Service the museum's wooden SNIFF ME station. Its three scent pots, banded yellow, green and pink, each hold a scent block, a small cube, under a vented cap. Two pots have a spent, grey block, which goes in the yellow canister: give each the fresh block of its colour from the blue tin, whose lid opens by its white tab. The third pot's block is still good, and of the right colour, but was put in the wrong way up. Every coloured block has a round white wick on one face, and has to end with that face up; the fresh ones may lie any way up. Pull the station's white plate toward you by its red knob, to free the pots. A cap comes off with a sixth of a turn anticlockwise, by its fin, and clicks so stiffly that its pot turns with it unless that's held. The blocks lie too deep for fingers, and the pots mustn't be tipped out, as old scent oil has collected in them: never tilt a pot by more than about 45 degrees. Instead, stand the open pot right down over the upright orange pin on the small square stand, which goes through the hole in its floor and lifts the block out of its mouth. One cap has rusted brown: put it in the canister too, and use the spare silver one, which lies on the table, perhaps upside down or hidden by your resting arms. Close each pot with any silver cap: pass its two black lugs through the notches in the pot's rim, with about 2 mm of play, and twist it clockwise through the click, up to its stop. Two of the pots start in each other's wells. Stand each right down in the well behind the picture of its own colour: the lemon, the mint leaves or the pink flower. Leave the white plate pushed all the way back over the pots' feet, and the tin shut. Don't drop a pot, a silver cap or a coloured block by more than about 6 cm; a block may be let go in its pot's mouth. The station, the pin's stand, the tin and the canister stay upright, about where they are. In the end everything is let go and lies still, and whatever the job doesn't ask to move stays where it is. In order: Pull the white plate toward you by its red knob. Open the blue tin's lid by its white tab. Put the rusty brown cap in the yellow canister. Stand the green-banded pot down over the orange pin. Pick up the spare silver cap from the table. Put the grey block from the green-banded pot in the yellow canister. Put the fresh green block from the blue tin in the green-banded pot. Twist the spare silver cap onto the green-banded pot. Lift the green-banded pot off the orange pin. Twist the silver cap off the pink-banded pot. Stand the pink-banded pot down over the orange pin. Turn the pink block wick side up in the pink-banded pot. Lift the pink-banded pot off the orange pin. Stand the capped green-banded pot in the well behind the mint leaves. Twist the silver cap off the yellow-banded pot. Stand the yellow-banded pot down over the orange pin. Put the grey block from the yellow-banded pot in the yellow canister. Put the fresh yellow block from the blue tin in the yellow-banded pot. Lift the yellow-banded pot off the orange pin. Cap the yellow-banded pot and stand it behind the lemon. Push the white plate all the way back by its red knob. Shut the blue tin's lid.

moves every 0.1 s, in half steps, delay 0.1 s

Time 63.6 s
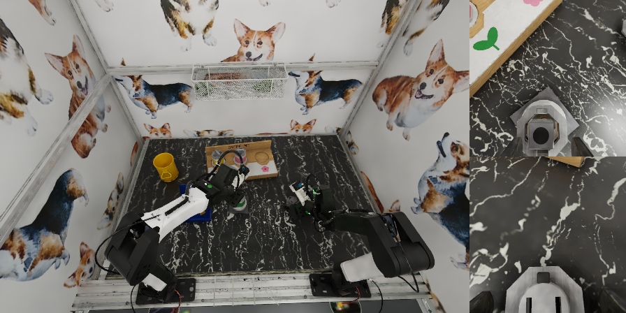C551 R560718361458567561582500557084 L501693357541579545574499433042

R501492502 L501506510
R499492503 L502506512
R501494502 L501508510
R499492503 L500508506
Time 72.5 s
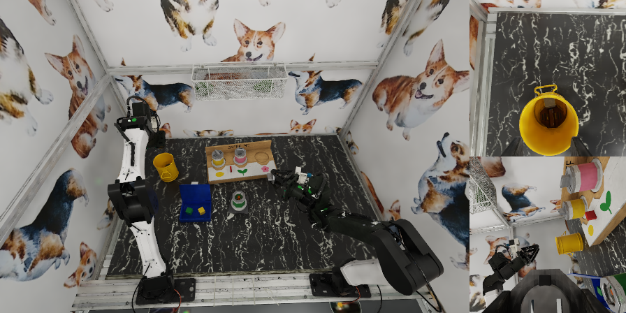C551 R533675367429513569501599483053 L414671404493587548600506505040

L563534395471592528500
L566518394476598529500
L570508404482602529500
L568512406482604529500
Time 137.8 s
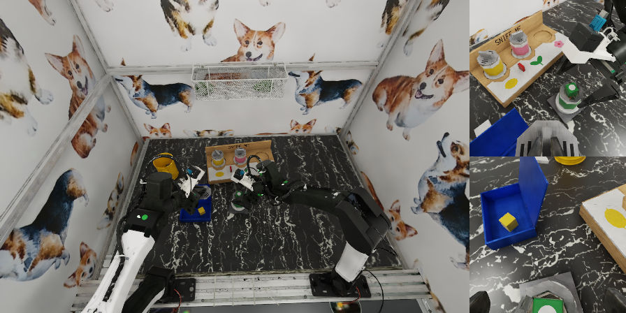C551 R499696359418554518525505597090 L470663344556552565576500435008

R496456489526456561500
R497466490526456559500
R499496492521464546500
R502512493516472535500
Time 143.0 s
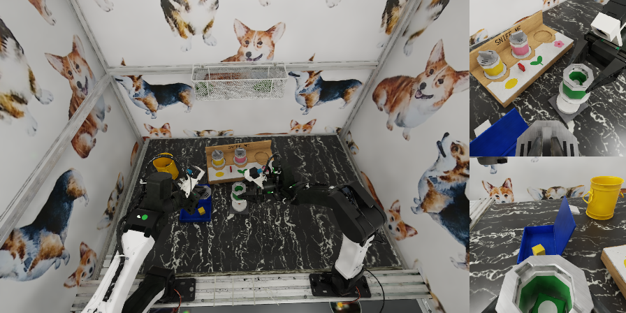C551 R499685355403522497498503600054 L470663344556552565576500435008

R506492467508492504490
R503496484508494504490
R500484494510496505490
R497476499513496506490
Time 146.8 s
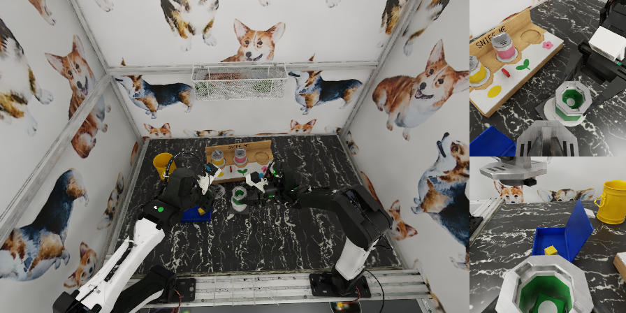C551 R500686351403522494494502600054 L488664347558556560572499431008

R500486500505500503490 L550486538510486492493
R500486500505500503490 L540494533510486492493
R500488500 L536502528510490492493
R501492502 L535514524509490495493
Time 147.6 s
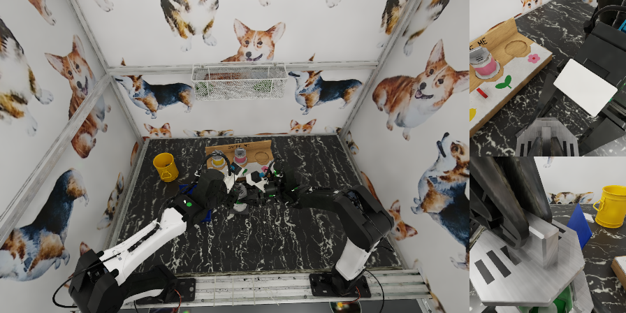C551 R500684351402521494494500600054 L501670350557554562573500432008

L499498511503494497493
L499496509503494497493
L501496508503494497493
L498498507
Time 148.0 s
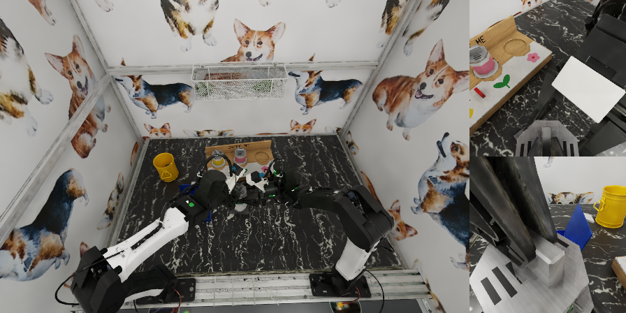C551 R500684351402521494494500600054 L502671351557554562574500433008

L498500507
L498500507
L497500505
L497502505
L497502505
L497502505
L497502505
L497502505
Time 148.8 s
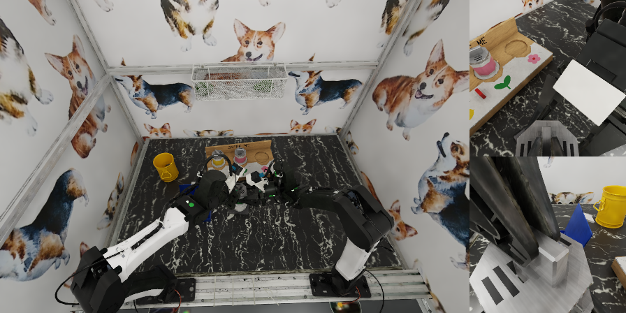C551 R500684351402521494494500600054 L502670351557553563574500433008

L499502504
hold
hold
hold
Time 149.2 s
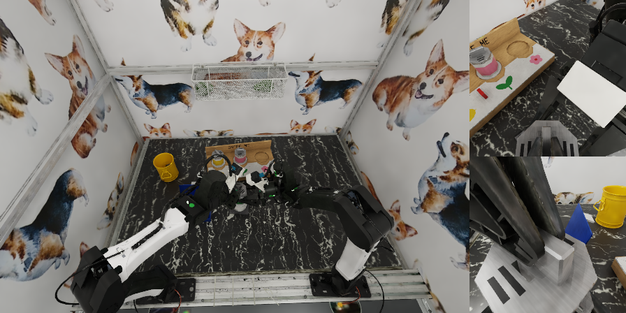C551 R500684351402521494494500600054 L502670352556553564575500434008

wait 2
L501504502
L503506503502502499493
L503512503
L503514501
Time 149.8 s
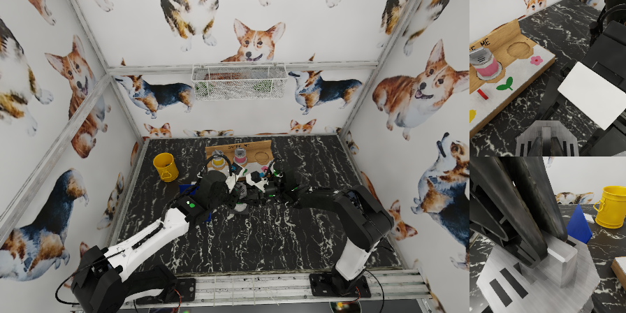C551 R499684351402521494494500600054 L502671352556552564576500435008

L503512501
L503510501
L503512501
L503514501
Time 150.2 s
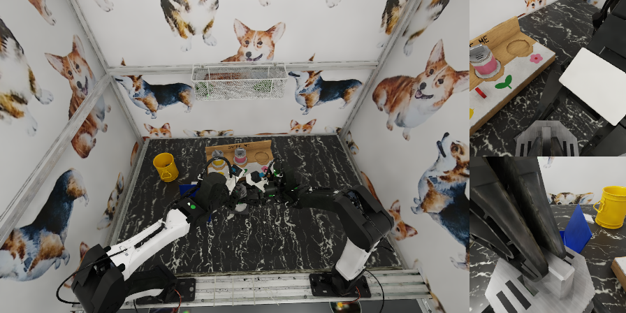C551 R499684351402521494494500600054 L502673352556552564576500435008

L503516501
L500520500499502503493
L500514500
L499508498
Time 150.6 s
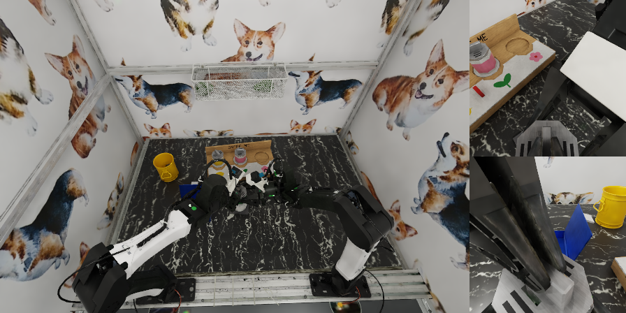C551 R499684351402521494494500600054 L502675352556552565576500435008

L499508498
L499508498
L499508498
L499508498
L499508498
L499508498
L499508498
L499508498
L499508498
L499508496
L497506497
L497506497
L497506497
L497506497
L497506497
L497506497
L499506496
L499506496
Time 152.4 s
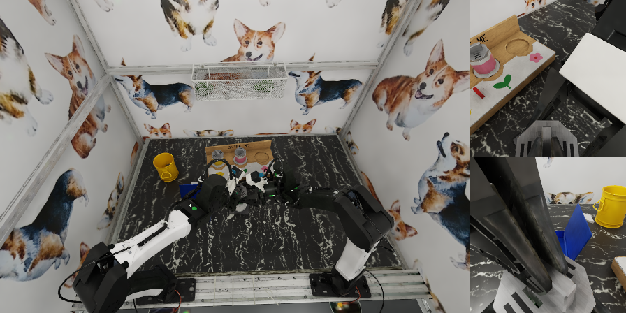C551 R499684351402521494494500600054 L502675352556551565575500434008

L499506496
L497506499
L497506499
L497506499
L499506496
L499506496
L499506496
L499506496
L499506496
L507508483499530503493
L515510470499560503493
L516512465497576503493
L515512462497582503493
L511514463495580504493
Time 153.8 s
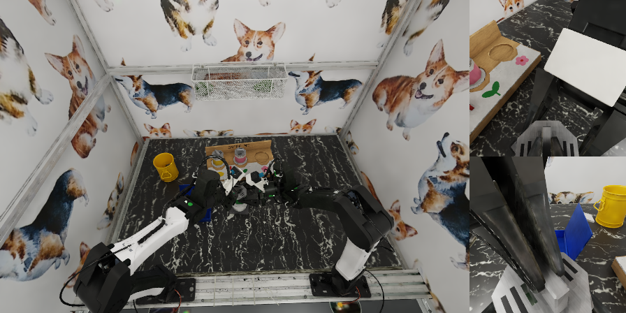C551 R499684351402521494494500600054 L503675352569551552560501420008

L505516458493580504493
L502516460492578502493
L499514458492578502493
L496512461492574502493
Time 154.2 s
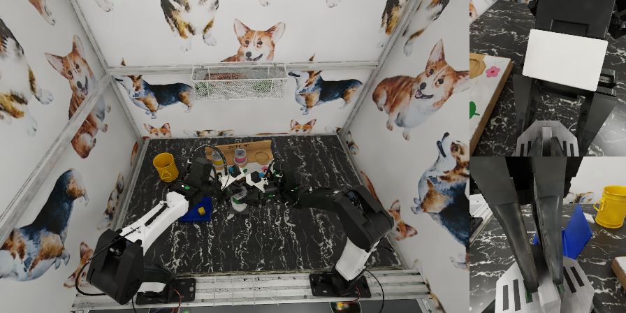C551 R499684351402521494494500600054 L503675351582551525529501404008

L495512464494572502493
L493510465494568502493
L493510465495564504493
L494508477497554503493
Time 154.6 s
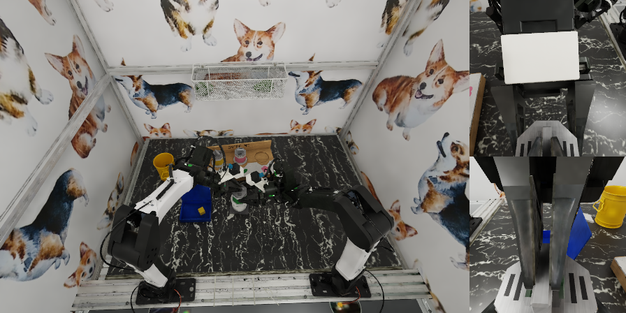C551 R500684351402521495494499600054 L503675351586551497496501400008

L497506490499546503493
L497506490499530503493
R498500494 L496506489499518503493
R496498489501494502490 L495504485501510502493
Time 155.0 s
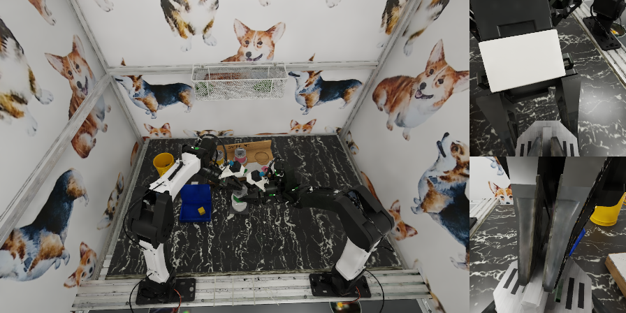C551 R500685353402522498497500600054 L503676352584551480476500403008

R498498486501492502490 L494504487499508503493
R498498488501492502490 L496504489499506503493
R500498487501492502490 L496504489499506503493
R501498489501492502490 L496504489499506503493
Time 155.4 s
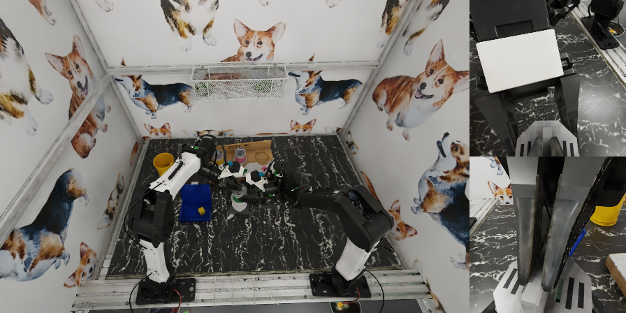C551 R500685353402522498498500600054 L503676352584551479475501403008

R501498489501492502490 L496504489499506503493
R501498489501492502490 L496504489499506503493
R501498489501492502490 L496504489499506503493
R501498489501492502490 L496504489499506503493
R501498489501492502490 L497504490499506503493
R501498489499494503490 L497504490
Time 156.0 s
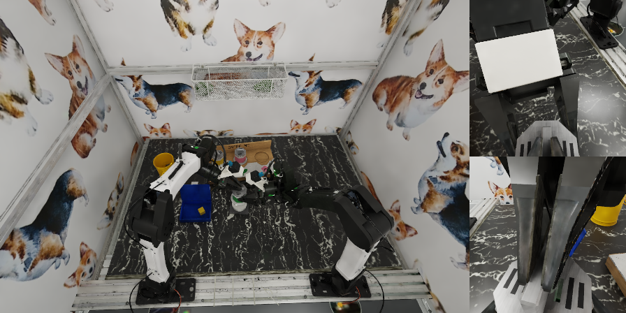C551 R500685352402522498497499600054 L503676352583551478474501403008

R501498489499494503490 L497504490
R501498489499494503490 L499504490
R501498491499494503490 L499504490
R501498491499494503490 L499504490
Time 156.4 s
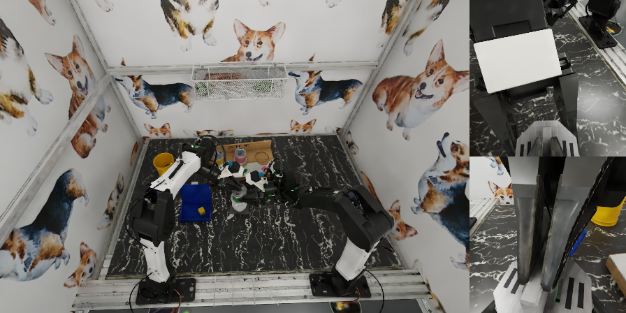C551 R499685352402522498497499600054 L503676352583551478474501404008

R501498491499494503490 L499504492
R501498491499494503490 L499504492
R501498491499494503538 L498504492
R501498491499494503538 L498504492
R503506501499500498525
R502520514498510492500 L506488504499496496493
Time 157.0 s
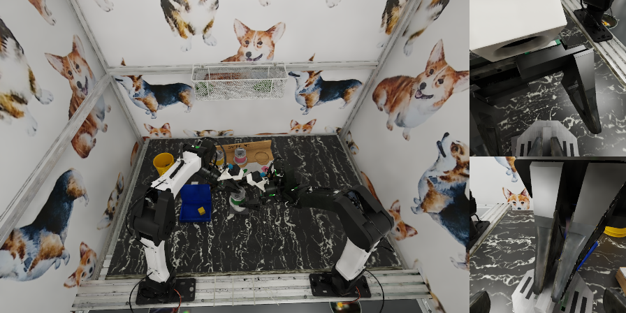C551 R499681349402517488488498599090 L501678350580554475470500405008

R504524518497514490500 L508484506498494494493
R502524518494516489500 L508482506498494494493
R502524520494516489500 L508484506498494494493
R502526520494516489500 L509482508498494494493
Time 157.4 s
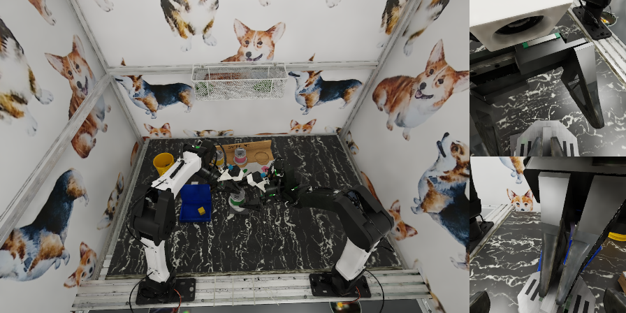C551 R499681348402516487487497599090 L501678350580554475470500405008

R529530512494512487500 L509482508498494494493
R556534503491506486500 L509482508498494494493
R590528511489512487500 L483486514498490501493
R614522520487518485500 L459492522498486507493
R587508516489518487500 L435498521503472522493
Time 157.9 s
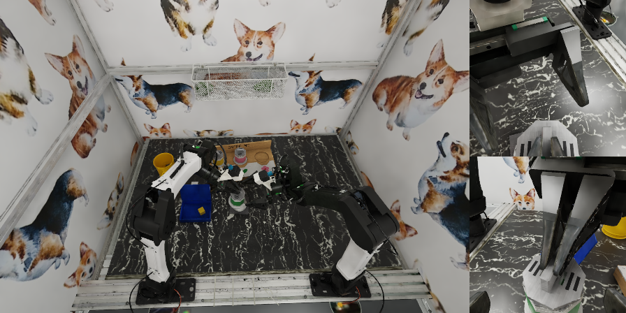C551 R507680350402516487487496599090 L501679350580555475470499404008

R551496509492514488500 L418500520510458537493
R518508498491510486500 L434500498514440550493
R506518500491510486500 L455492485517428560493
R506526506489512487500 L477490488524414553493
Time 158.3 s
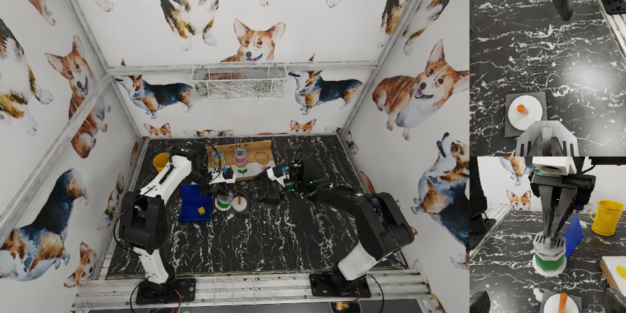C551 R516675351402515490489494599090 L489682347567574492491496400008

R504528507489512487500 L490494503528402546493
R505528509489514487500 L489502512528388520493
R505528509491514486500 L489496518532378496493
R505526509491514486500 L484488522538374469493
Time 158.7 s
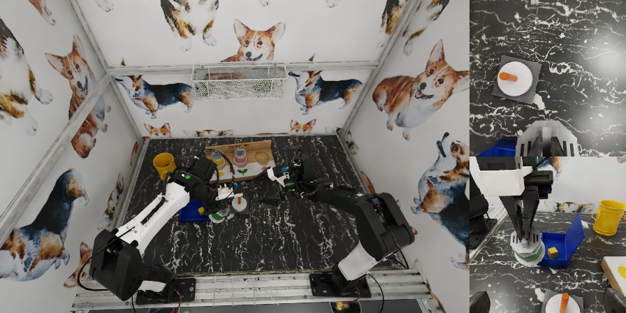C551 R516675351402515489488495599090 L488686337547587515522505403008

R505526509491514486500 L486472528545374450493
R506526511491514486500 L491464530548380436493
R504526511492514488500 L493458532550384427493
R504524511492514488500 L505454528549398425493
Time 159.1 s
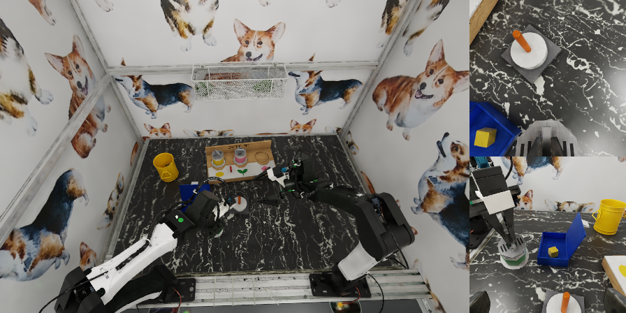C551 R516676351402516489488495599090 L484693329539580547565513425008

R504524511492514488500 L512448523549408425493
R504524511492514488500 L513458527542428436493
R504524511492514488500 L510472530535442446493
R504524511492514488500 L505476541527454455493
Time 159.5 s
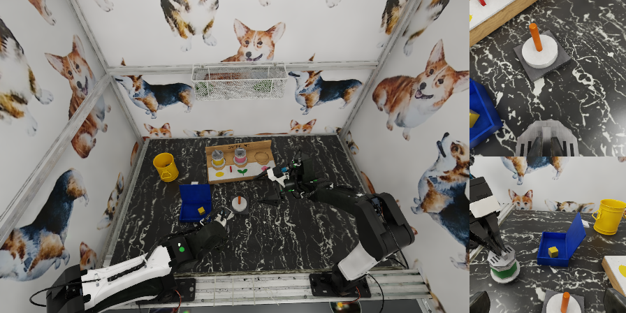C551 R516676351402516489488495599090 L486698325534566567584510447008

R504524511492514488500 L507474540525466460493
R504524511492514488500 L512472538522474463493
R504524511492514488500 L512476532520480466493
R503522510492512490500 L509490527515482474493
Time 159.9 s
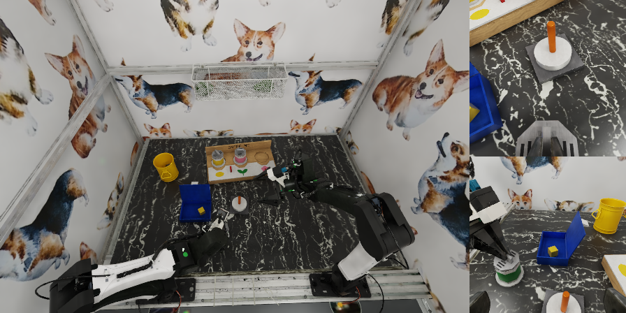C551 R516676351402517490490496599090 L485702327531559575590506458008

R502520508495510491500 L502506518510486480493
R504516505496508493500 L499504515507488483493
R503514503496506495500 L495502510506488485493
R503512501496504495500 L494502506503490491493
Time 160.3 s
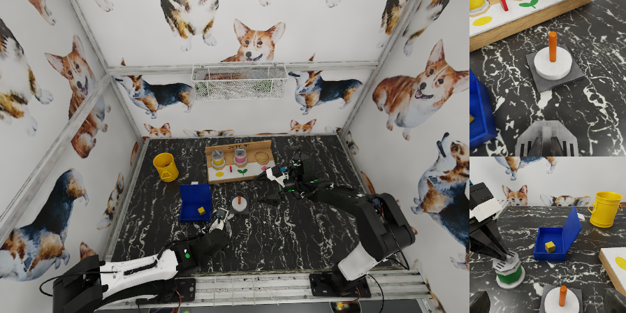C551 R516677352402519493492498600090 L486702329532555577592503460008

R503512501497504497500 L494502506501490491493
R503510501 L492502507501490491493
R501510502 L492502507501490491493
R501510502 L493502504502490493493
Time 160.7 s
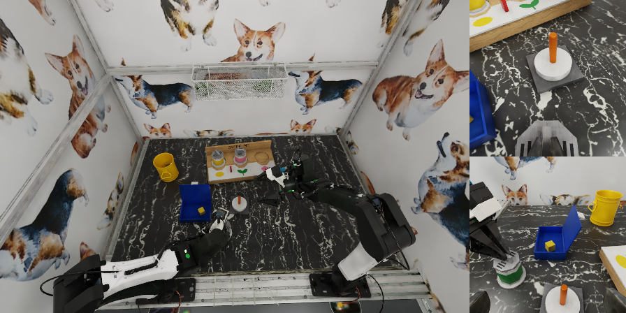C551 R517678352402520493493499600090 L486702329532554578592503460008

R501510502 L493502504502492493493
R501510502 L492502507502490493493
R503510501 L491502505501492491493
R503510501 L491502505501492491493
R501510502 L491502505501492491493
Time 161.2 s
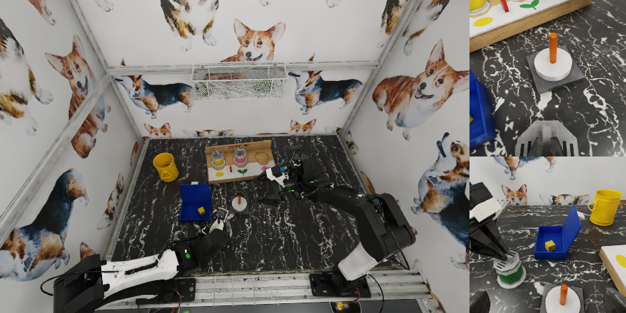C551 R517678352402520493493499600090 L486702329532554578592503460008

R501508502 L493502504501492491493
R501508502 L493502504502492493493
R501508502 L493502504502492493493
R501508502 L493502504502492493493
R501508502 L491502505501492491493
R501508502 L491502505501490491493
R500504500 L491502505502492493493
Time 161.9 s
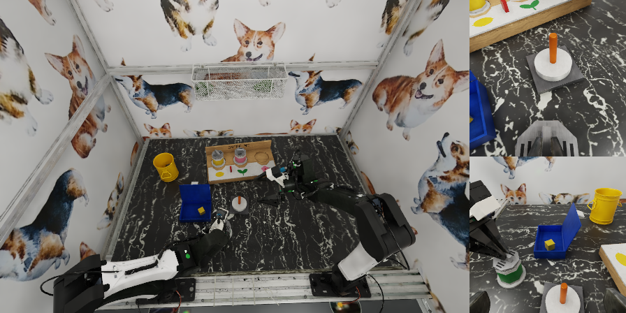C551 R517678352402520494494499600090 L486702329532554578592503460008

L493502504502492493493
L491502505502492493493
L491502505502490493493
L491502505502490493493
L491502505502490493493
L491502505502492493493
L491502505502492493493
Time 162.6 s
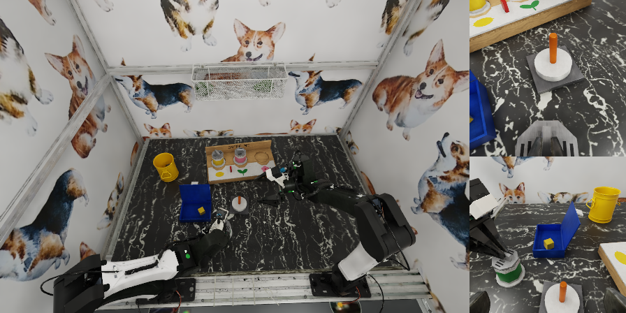C551 R517679352402521495494499600090 L486702329532553578592502461008

L493502504500492494493
L493502504500492494493
L493502504501492496493
L493502504501494496533
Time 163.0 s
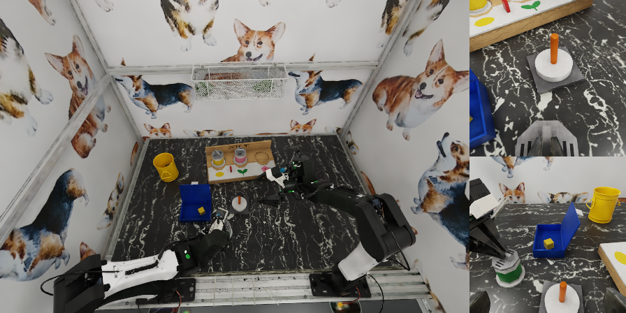C551 R517679352402521495494499600090 L486702329532553578592502461008

L493502504501494496533
L493498504501494496524
L497492505502494493500
L497492505502494493500
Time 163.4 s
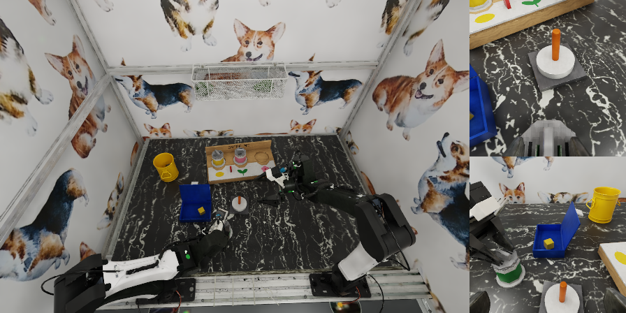C551 R517679352402521495494499600090 L486703329531554578592503462039

L497492505502494493500
L498492507502494493500
L498492507502494493500
L486482496500494500500
L474470485496494508500
L492434482497502503500
L518398484500512494500
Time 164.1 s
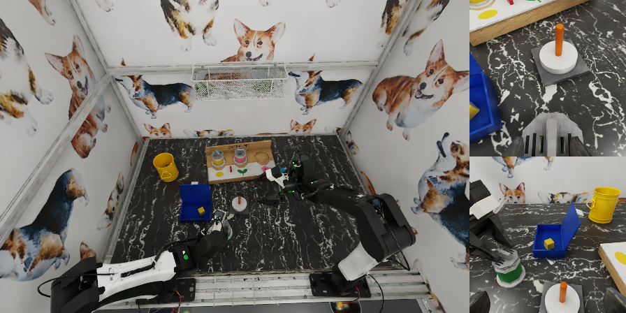C551 R517679352402521495494499600090 L484702327529557577592504461040

L536386514505518488514
L540396538505524488514
L535434575499530498508
L537458595497536503500
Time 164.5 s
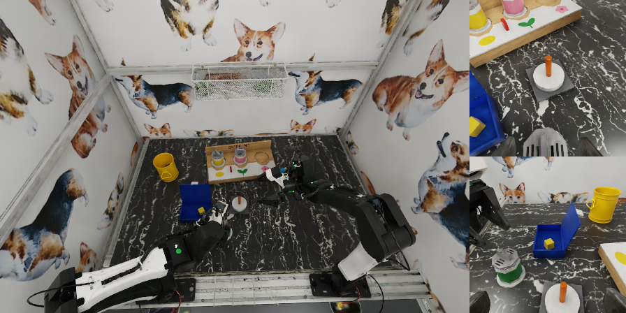C551 R517679352402521495494499600090 L486688331536556574589502455053

L547470619493544504500
L560466634492552501500
L569446652498556492500
L574432661505558488500
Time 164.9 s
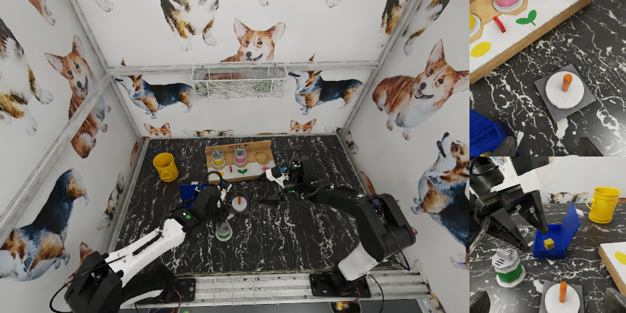C551 R517679352402521495494499600090 L487692349537570561584503446053

L571434660510560484500
L565442655511558484500
L558452652513554481500
L552458647514552479500
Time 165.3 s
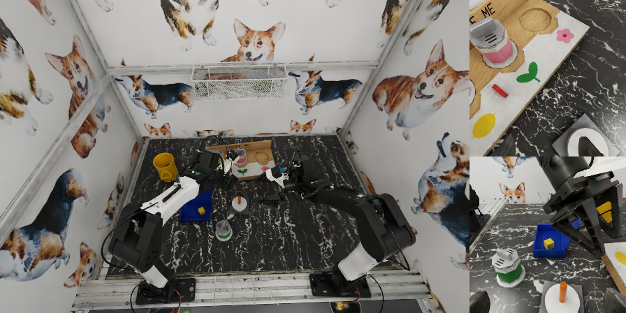C551 R517679352402521495494499600090 L495687378553569550570498428053

L545464639514548479500
L540466630514544479500
L536464617517538480500
L534460605517534480500
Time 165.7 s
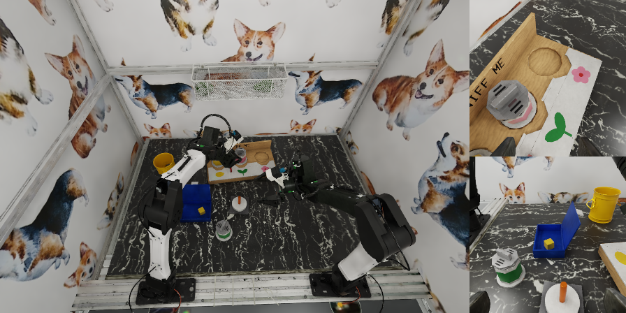C551 R517679352402521495494499600090 L501685405568561540553497415053

L527470590519528481500
L522480581520522483500
L512506551515516489500
L508522531511512490500
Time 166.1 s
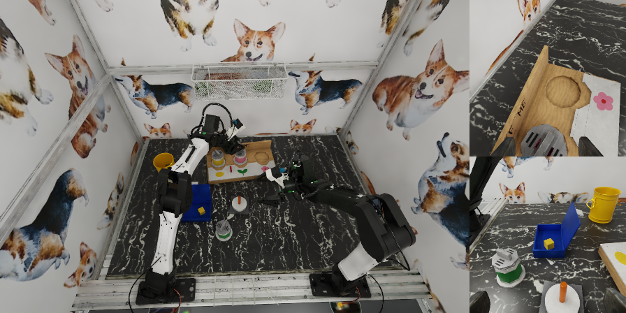C551 R517679352402521495494499600090 L504683418575555537545500410053

L504532511508508493500
L502534508508506493500
L499542503506504494500
L499538503506504494500
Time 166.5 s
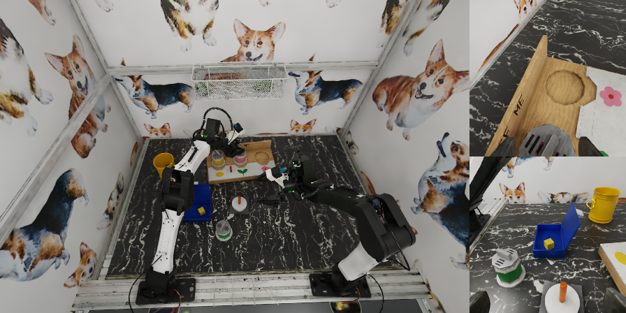C551 R517679352402521495494499600090 L505692418576555534542498409053

L500514506510504492500
L503492510510502492500
L502492506507502496500
L499492504
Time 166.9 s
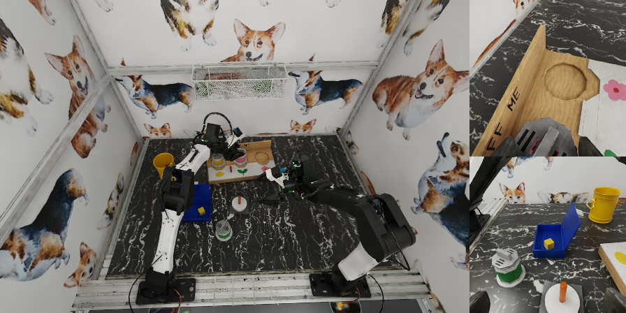C551 R517679352402521495494499600090 L505696418577553534541499409053

L499492504
L499492504
L499492504
L499492504
L499492504
L499492504
L499492504
L499492504
L499494504
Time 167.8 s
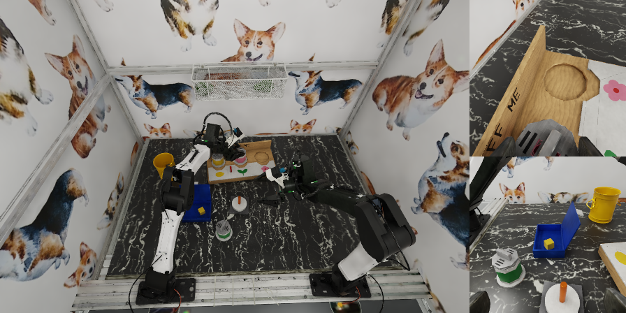C551 R517679352402521495494499600090 L505696418577553534541499409053

L499494503
L501494502
L501494502
L501494502
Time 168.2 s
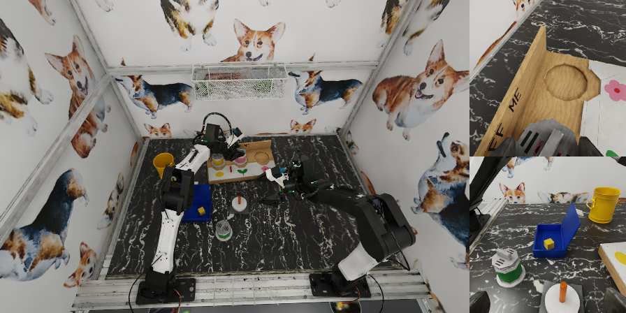C551 R517679352402521495494499600090 L505696419578553534541500409053

L501494502
L501494502
L501494502
L501494502
L501494502
L501494502
L501494502
L501494502
L501496502
L501496502
L501496502
L501496502
L500496500499500498460
L500496500499500498460
L501496502500500500465
